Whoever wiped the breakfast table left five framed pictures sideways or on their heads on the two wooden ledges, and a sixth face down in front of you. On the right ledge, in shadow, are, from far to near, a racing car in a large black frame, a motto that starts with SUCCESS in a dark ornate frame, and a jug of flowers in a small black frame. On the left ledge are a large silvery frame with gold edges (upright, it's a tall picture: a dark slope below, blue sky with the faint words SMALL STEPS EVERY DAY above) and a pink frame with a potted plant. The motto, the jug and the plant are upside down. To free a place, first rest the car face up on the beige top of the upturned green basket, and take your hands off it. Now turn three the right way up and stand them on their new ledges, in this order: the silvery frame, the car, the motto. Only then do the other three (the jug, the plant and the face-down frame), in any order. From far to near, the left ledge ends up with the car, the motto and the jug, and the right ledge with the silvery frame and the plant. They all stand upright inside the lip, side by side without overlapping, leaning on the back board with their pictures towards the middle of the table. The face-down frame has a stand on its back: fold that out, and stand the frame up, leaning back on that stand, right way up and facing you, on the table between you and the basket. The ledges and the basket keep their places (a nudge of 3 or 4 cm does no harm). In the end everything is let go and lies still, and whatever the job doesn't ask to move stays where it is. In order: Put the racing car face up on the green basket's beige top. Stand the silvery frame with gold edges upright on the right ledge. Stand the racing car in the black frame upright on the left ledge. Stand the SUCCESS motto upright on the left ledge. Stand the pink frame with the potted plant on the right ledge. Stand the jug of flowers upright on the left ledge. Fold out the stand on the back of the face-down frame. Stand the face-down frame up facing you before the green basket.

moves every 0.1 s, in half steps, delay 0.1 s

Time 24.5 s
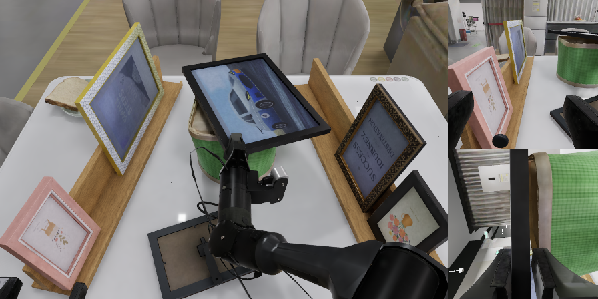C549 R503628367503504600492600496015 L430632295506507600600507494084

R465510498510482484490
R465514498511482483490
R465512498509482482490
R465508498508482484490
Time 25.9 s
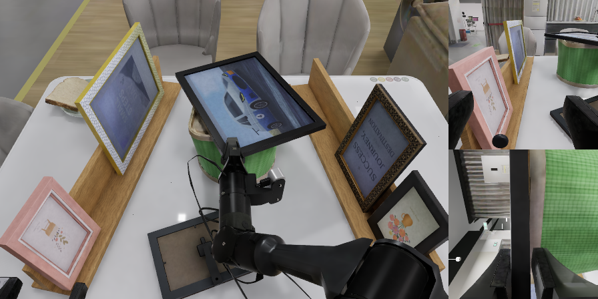C549 R501631367498501600500600499015 L430632295506507600600507494084

R491488497
R497490497
R501490498
R501490498
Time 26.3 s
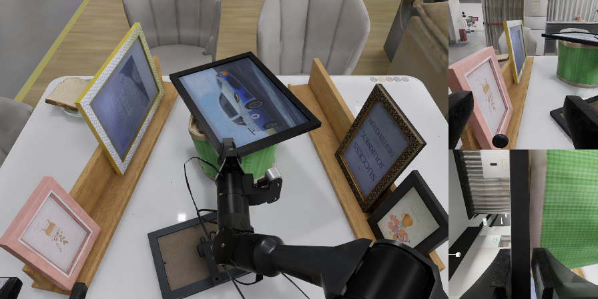C549 R499631367495501600500600499015 L430632295506507600600507494084

R501490498
R503490499
R504492500
R506492502
R508492503
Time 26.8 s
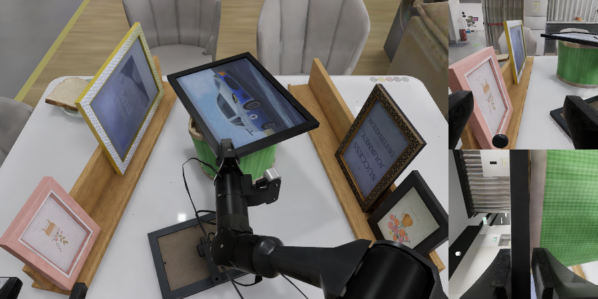C549 R498631367494501600500600499015 L430632295506507600600507494084

R508492503
R508494503
R506494502
R506494502
R506494502502504501540
R506494502502504501540
R504498501502502501531
R502518501496500499511
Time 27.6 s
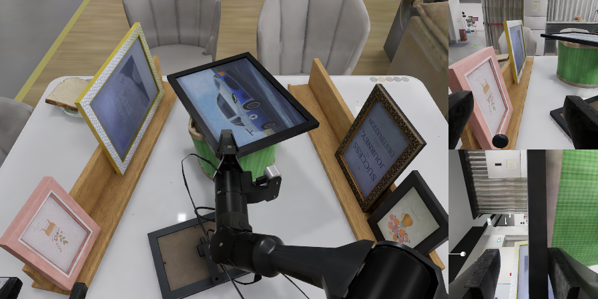C549 R499627367496497600499600503047 L430632295506507600600507494084

R499526502494498498500
R497526501494498498500
R499524502494498498500
R505526498494498498500 L503470497499502504464
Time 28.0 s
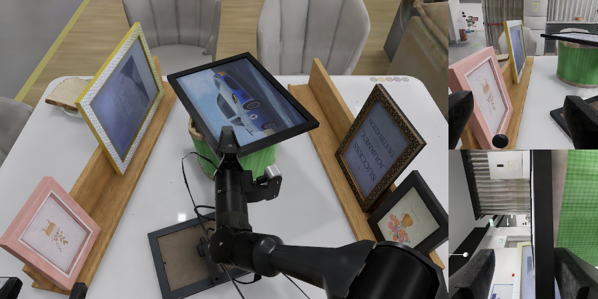C549 R499627367496497600498600503053 L430632295506507600600507494084

R512528496495498496500 L509442493499504508464
R517522495 L512412490500506511478
R516514497 L512414490503506510500
R523504496 L511412498500506506500
